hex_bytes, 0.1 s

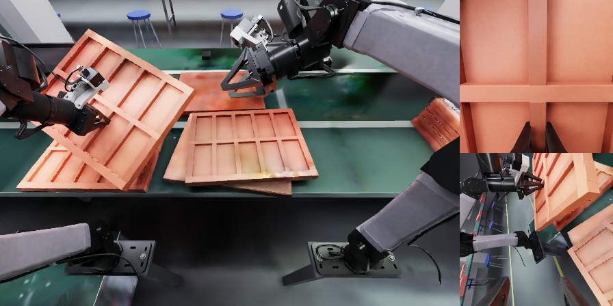R 0 230 354, -90 42 -14, 26 75 61, 53. L -351 343 389, 20 76 62, 83 20 -52, 15. Camera 551, -1 79 62, 100 1 0

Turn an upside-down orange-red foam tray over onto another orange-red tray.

7FB8027FD80080080068077377487783971E6E3FFF
